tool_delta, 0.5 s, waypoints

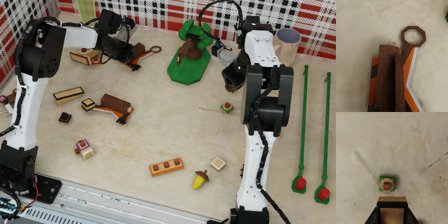R 204 847 809, -14 97 20, 75 -2 67, 30. L -134 919 1027, 41 76 50, 84 -9 -54, 28. Camera 952, 0 77 64, 100 0 0

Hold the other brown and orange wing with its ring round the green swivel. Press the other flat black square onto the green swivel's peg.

R496501505503501500470 L493524448500499500472
